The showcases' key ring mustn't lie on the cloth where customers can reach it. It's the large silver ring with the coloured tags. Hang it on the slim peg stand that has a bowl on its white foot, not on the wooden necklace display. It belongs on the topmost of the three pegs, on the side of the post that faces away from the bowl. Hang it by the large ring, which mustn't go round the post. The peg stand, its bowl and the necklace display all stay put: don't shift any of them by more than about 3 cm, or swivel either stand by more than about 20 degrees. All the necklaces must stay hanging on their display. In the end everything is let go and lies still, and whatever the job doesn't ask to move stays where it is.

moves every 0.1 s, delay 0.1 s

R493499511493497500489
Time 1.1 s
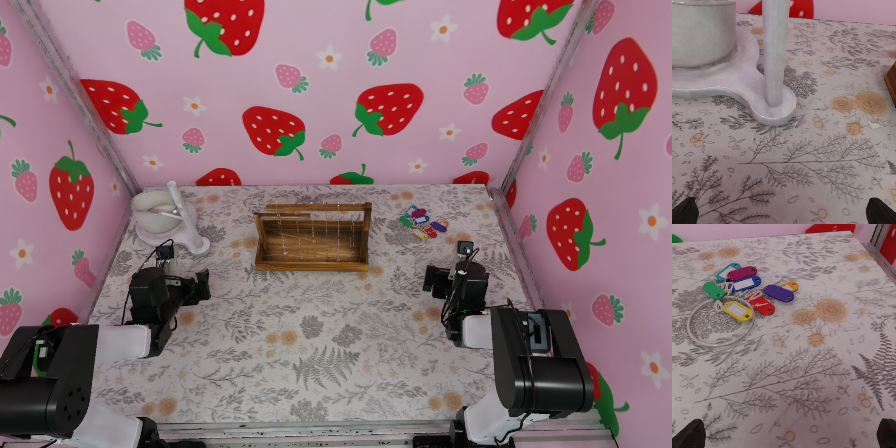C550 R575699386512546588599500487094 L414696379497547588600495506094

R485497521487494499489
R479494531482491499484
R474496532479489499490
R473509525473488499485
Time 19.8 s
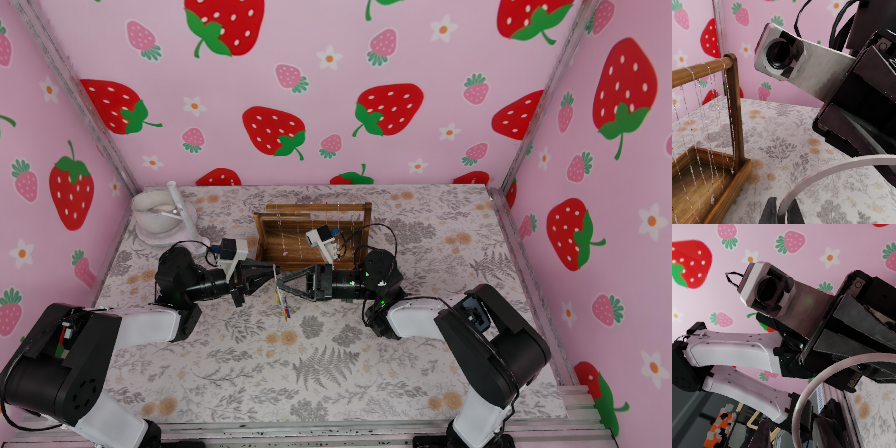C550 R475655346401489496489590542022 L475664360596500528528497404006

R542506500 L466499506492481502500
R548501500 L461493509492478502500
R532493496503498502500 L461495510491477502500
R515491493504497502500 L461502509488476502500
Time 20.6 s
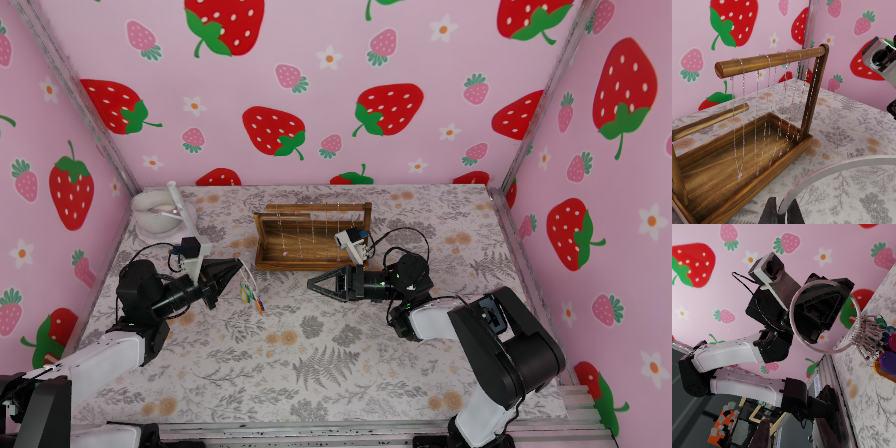C550 R489658348401489496489591540022 L454662364575510565566488426006

R501497498 L460509509485476501500
R501498499 L460508510486475501500
L460506511486475501500
L460501512488475501500
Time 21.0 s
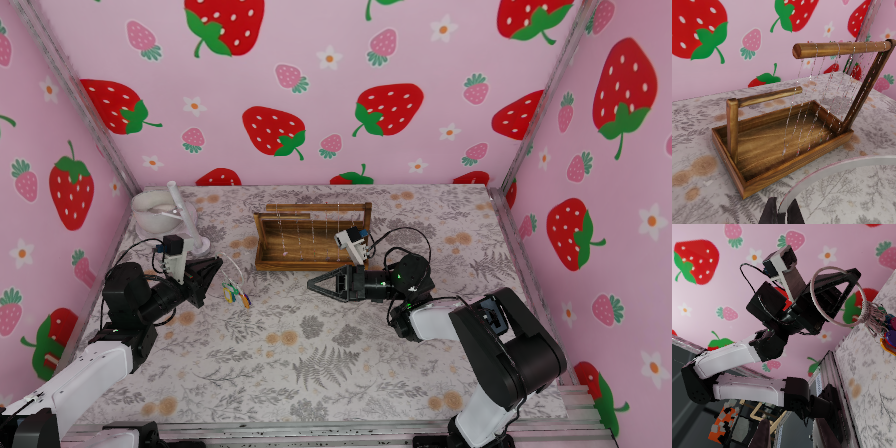C550 R489657347401489495488590541022 L442665367557520579582482445006

L460496515490475501500
L460491516491475501500
L460489517492475501500
L459488517492474501500
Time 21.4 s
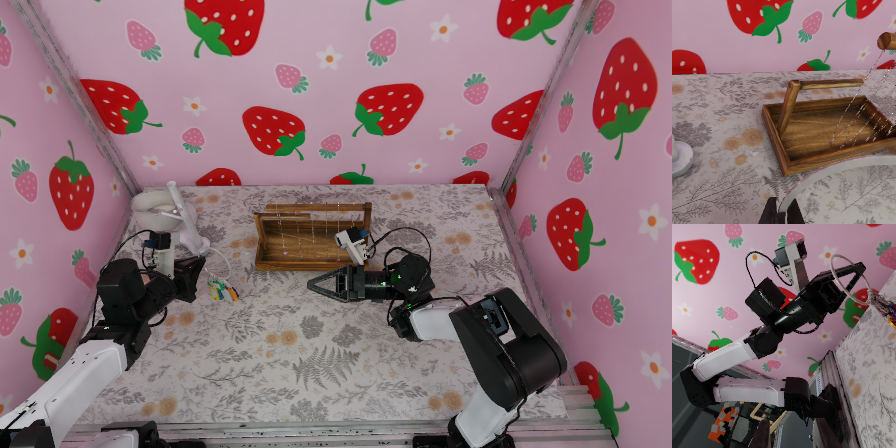C550 R489657347401489495488590541022 L431668371537532587593480469006

L459490517493474501500
L459492518492474501500
L461495517492475501500
L465494514493477500500
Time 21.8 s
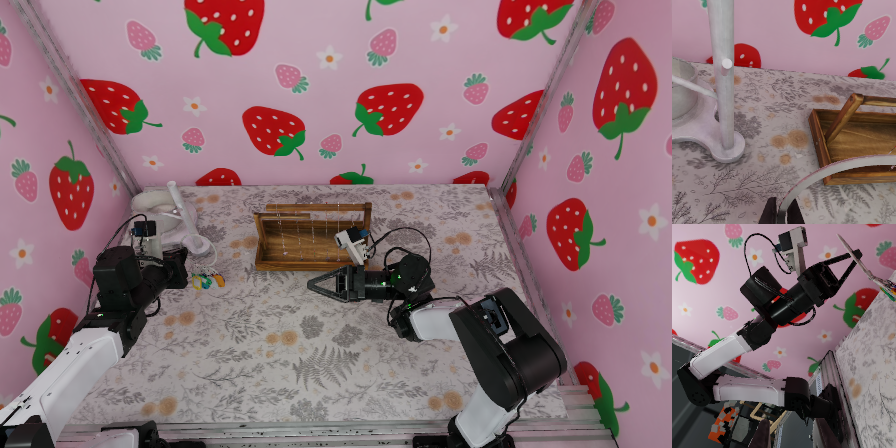C550 R489657347401489495488590541022 L420667376514540590598481493006

L469492511495480500500
L478491508497486499500
L481489507498488499500
L484489507499489499500
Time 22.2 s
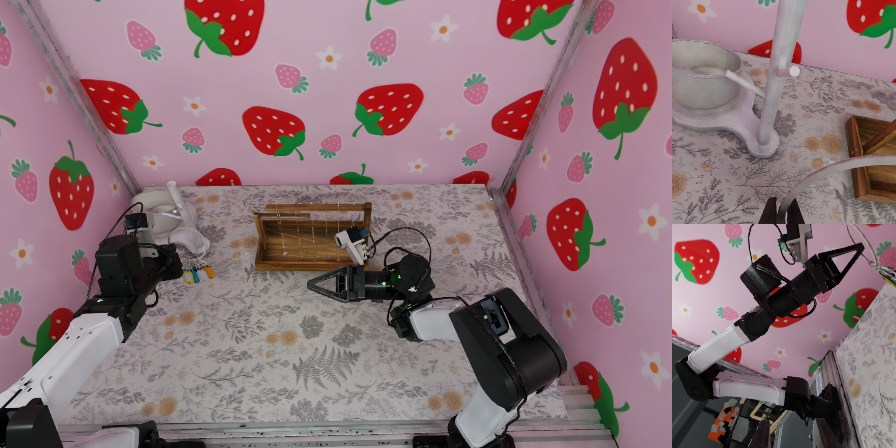C550 R489657347401489495488590541022 L413668379499547588598483510006

L485488507500490500500
L486488508500491500500
L487488507500491499500
L487487508500491499500
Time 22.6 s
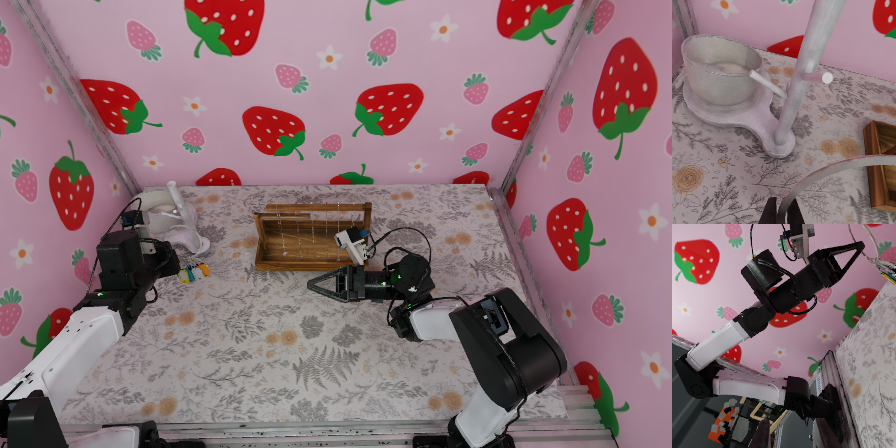C550 R489657347401489495488590541022 L409669380491550586597484519006

L487486507501492499500
L490487506501494499500
L493487504502495499500
L494487504502496499500
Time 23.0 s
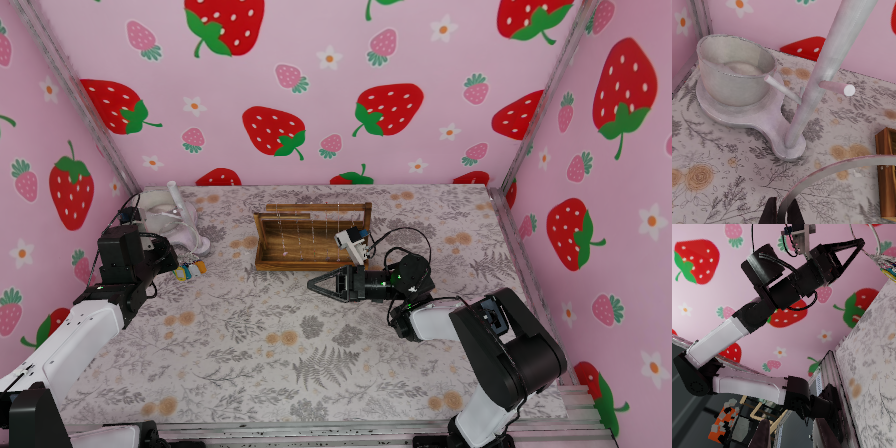C550 R489657347401489495488590541022 L407669381487552585596485524006

L496487504503497499500
L497486504503498498500
L497486504503498498500
L497488504503499499500
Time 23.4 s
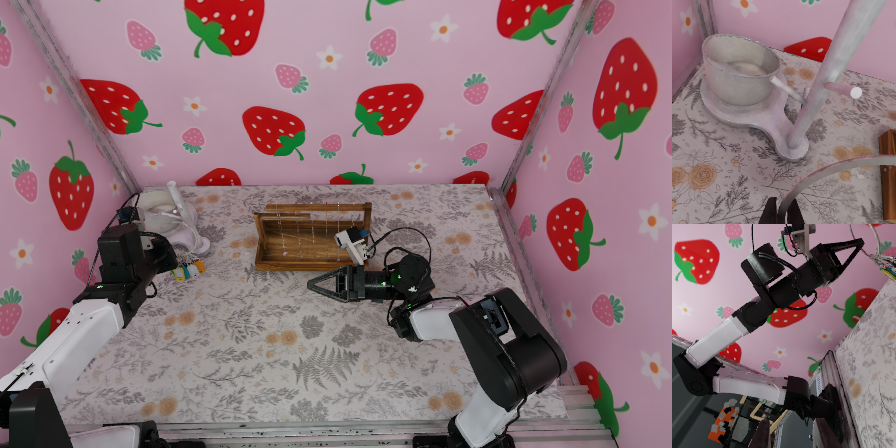C550 R489657347401489495488590541022 L406668382485552584596485526005

L498492502
L499498500
hold
hold
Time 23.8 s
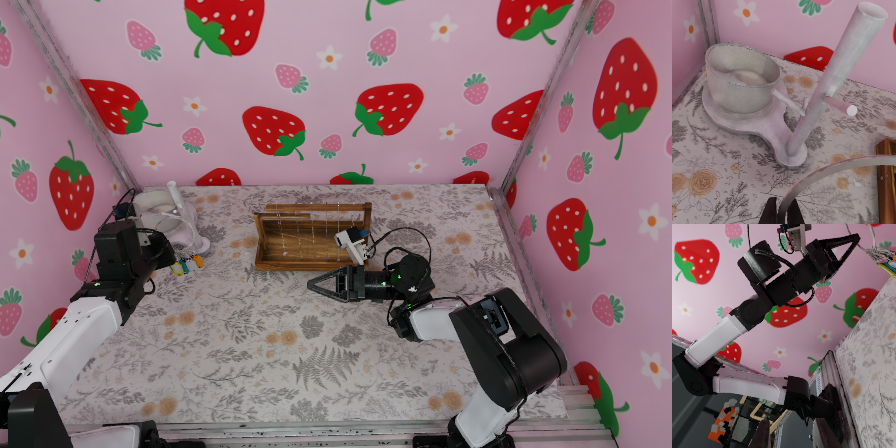C550 R489657347401489495488590541022 L406666382485550585595484526006

L498501512501499499500
L495503524
L494506534502498499500
L493506536503498499500
L496500525504499499500
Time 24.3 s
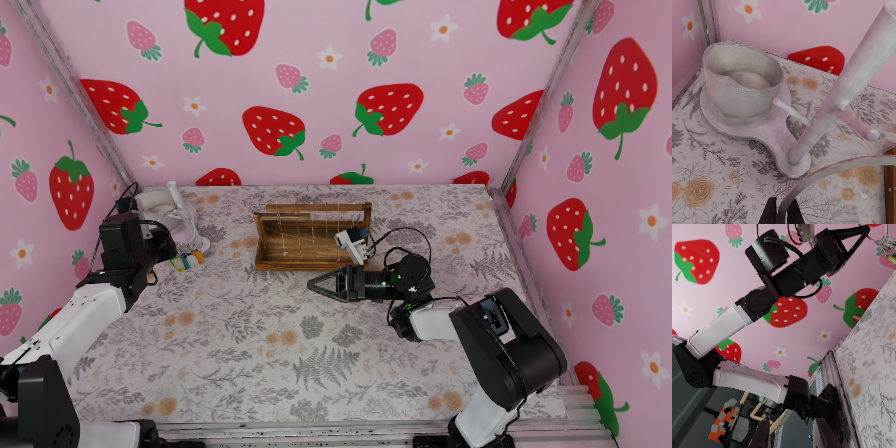C550 R489657347401489495488590541022 L404669389484552584594484528005

L497500521505499500500
L497501519506499500500
L498502516505500500500
L498506514504500500500
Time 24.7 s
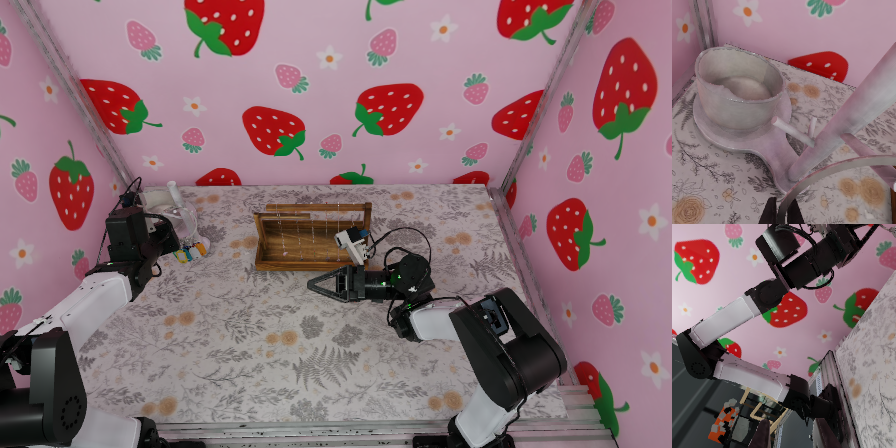C550 R489657347401489495488590541022 L403672394483551584594483529006

L498504512504500500500
L499504512504500500500
L500503509
L500503508
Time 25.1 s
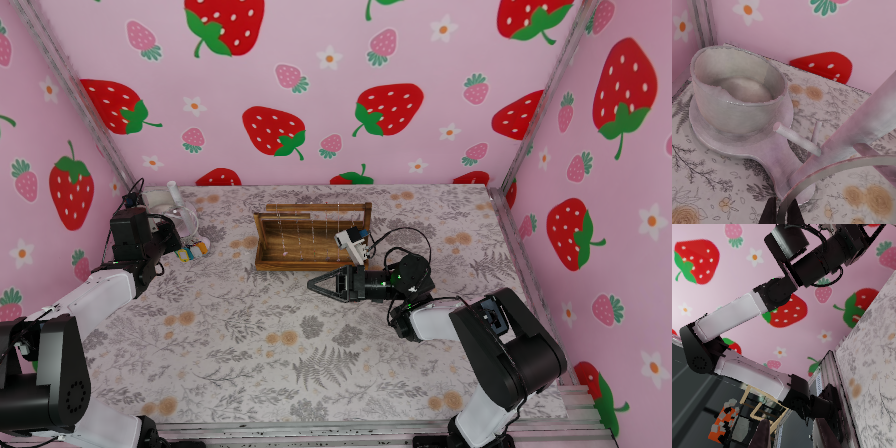C550 R489657347401489495488590541022 L402675397483551584594483530006

L500503508
L500505508
L500507508
L500505507
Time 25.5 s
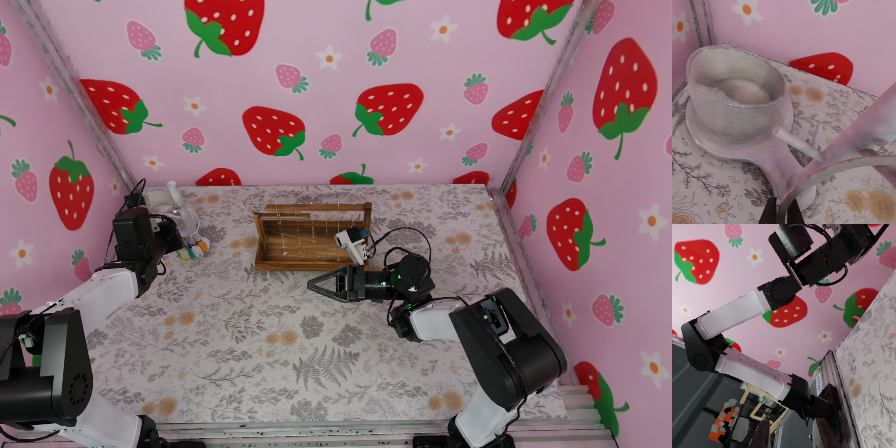C550 R489657347401489495488590541022 L402676398483550585594482530005

L500503506
L500501504
L500500504
L500500503
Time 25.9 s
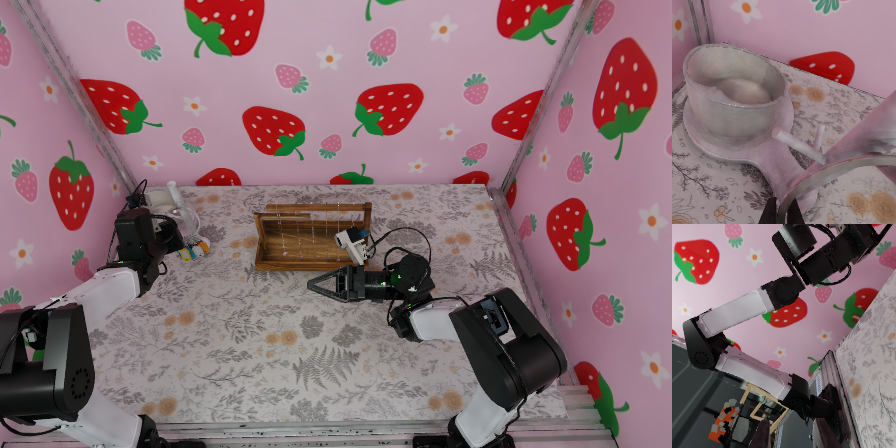C550 R489657347401489495488590541022 L401677399483550585594482530005

L500500503
L501501502
hold
hold
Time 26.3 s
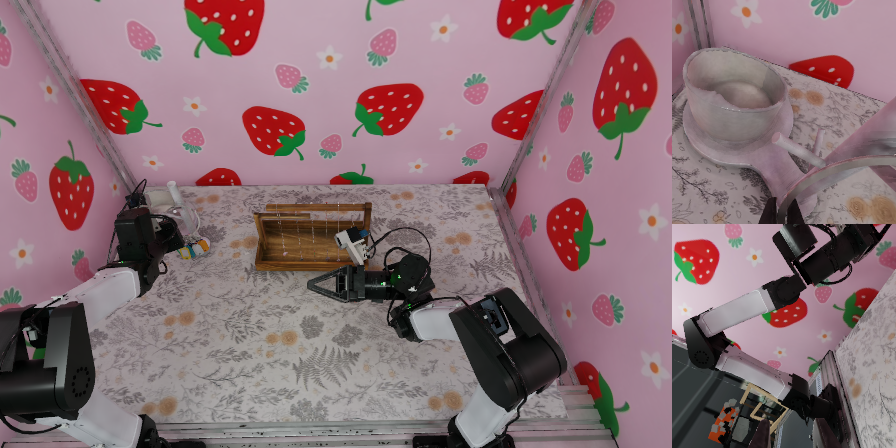C550 R489657347401489495488590541022 L401677400482548586594482530005

hold
L501502499
L501503499
L501503499
L500503499
L500502499
L500502499
L500502499
L500502499
L500502499
L500502499
L500502499
L500502499
L500502499
L500502499
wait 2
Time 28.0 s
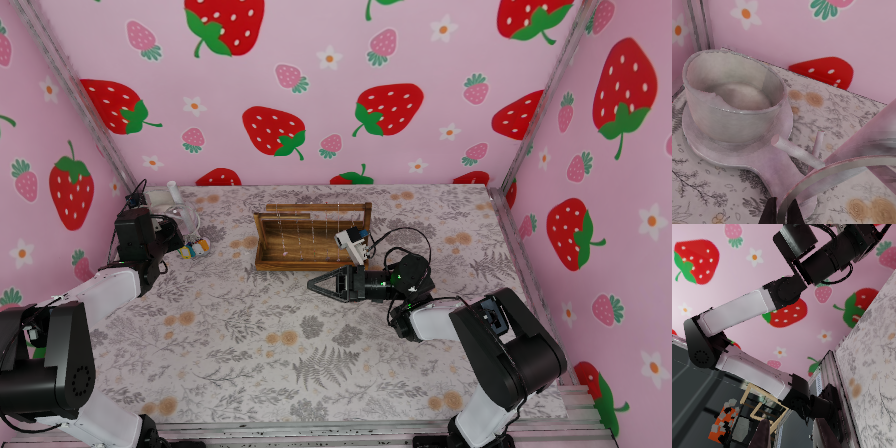C550 R489657347401489495488590541022 L401677400482548586594482529005

hold
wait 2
L500500500500500500515
L500500500499500500515
L500500499499500500510
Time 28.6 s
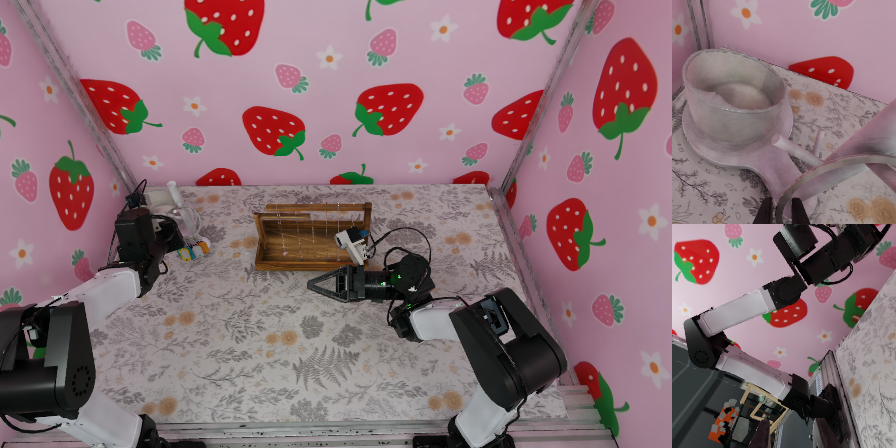C550 R489657347401489495488590541022 L401677400482548586594482529015

hold
hold
hold
L502495489
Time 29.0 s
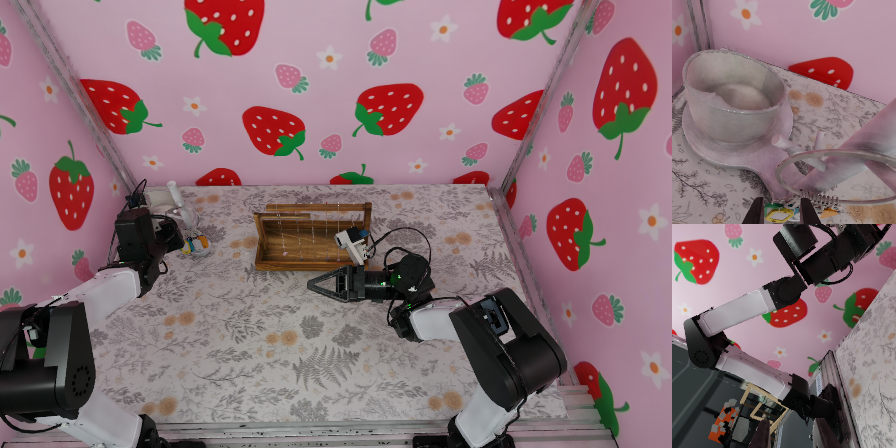C550 R489657347401489495488590541022 L401677400482548586594482529020

L503490480
L506480468
L508472461
L509468457
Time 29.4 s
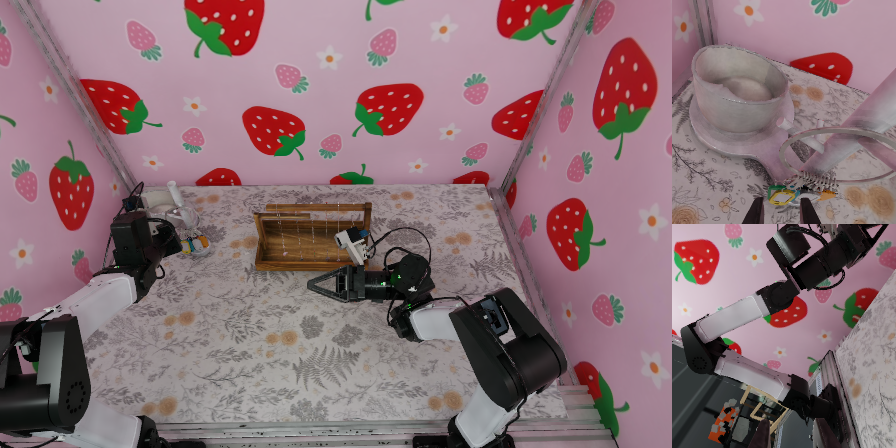C550 R489657347401489495488590541022 L402674395482548586594482530020

L508470454
L506486465
L503500478496499500500
L501512489494499500500
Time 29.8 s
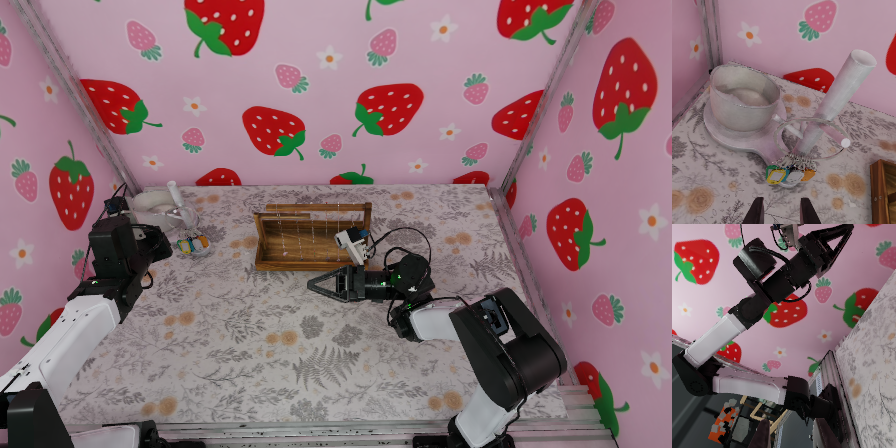C550 R489657347401489495488590541022 L404661384483544588594481528020

L501515493494499500500
L501510495496499500500
L501508496
L501506497
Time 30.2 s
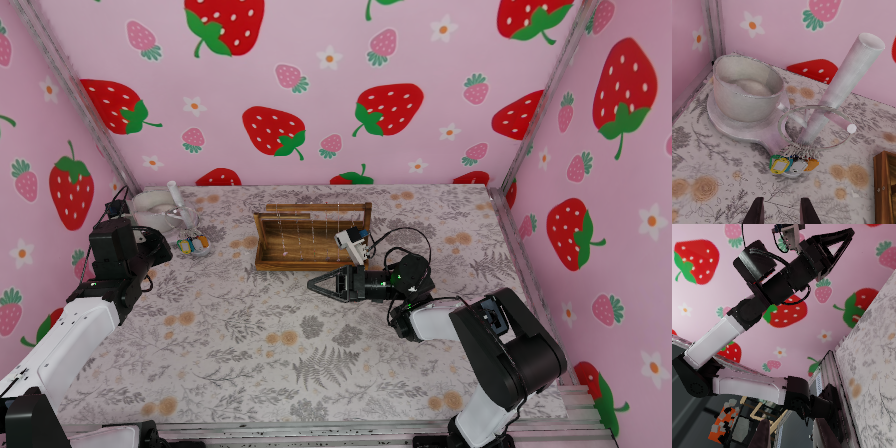C550 R489657347401489495488590541022 L404663382483547586594482529020

L500504498
hold
hold
hold
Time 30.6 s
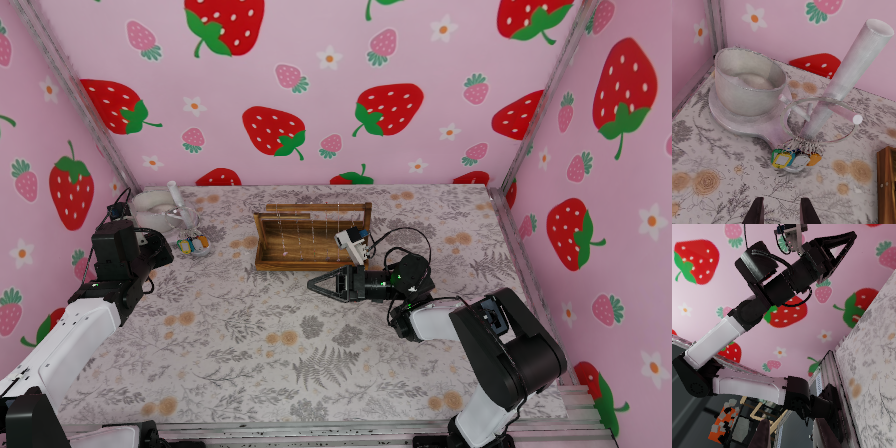C550 R489657347401489495488590541022 L404664382482549585594482530020

hold
hold
hold
hold
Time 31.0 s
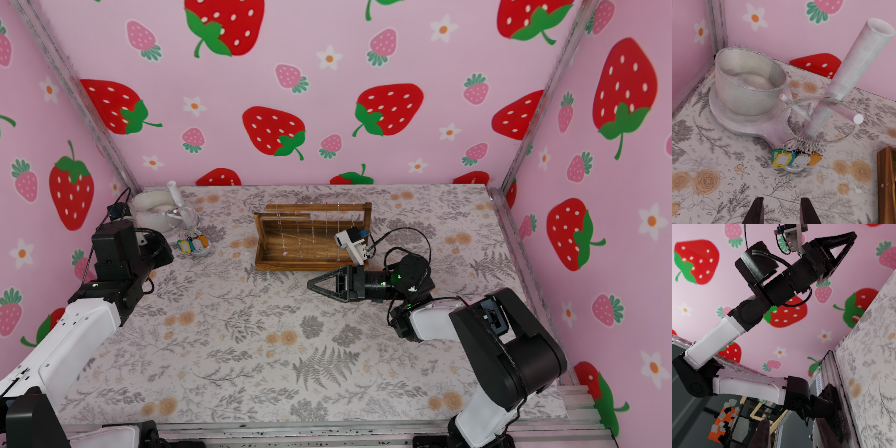C550 R489657347401489495488590541022 L404665382482549585594482530020

hold
hold
hold
hold
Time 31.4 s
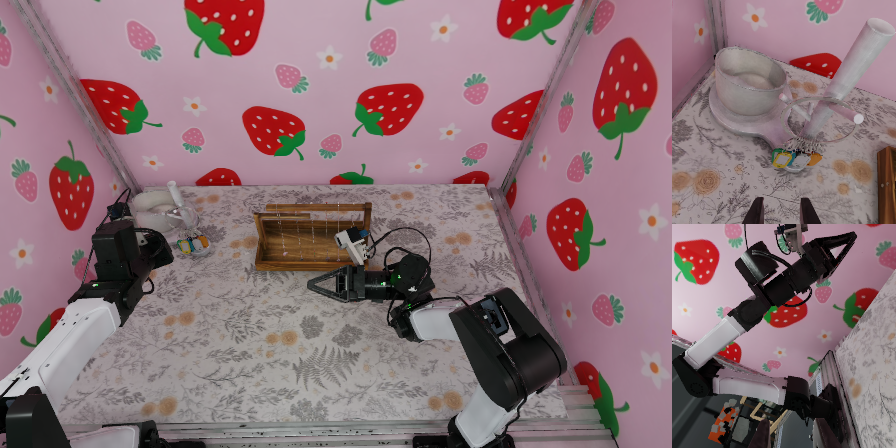C550 R489657347401489495488590541022 L404665382482549585594482530020

hold
hold
hold
hold
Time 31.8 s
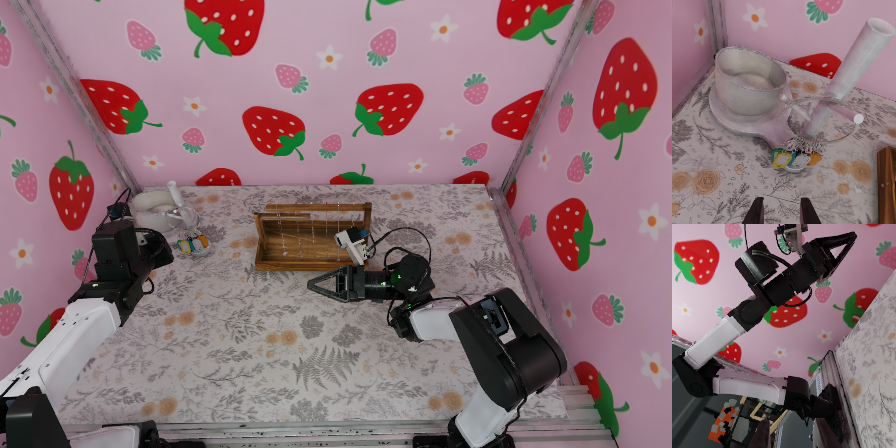C550 R489657347401489495488590541022 L404665382482549585594482530020

done
